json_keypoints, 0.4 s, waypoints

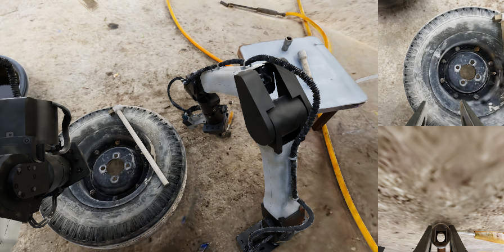R 324 -276 14, -23 -26 -94, 75 -66 0, 21. L 308 149 239, 49 8 -87, 7 -100 -5, 40. Camera 40 1 668, 47 -25 -85, -48 -88 -1
{"right": {"points": [351.4, -245.1, 126.9, 308.3, -262.1, 14.3, 339.3, -289.5, 14.2]}, "left": {"points": [249.1, 139.3, 343.0, 310.2, 118.4, 237.5, 305.7, 178.6, 240.2]}}

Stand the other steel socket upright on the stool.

{"right": {"points": [351.2, -248.8, 183.7, 322.7, -268.6, 68.4, 336.9, -282.7, 69.0]}, "left": {"points": [249.3, 139.1, 342.8, 310.3, 118.2, 237.1, 305.7, 178.7, 240.0]}}
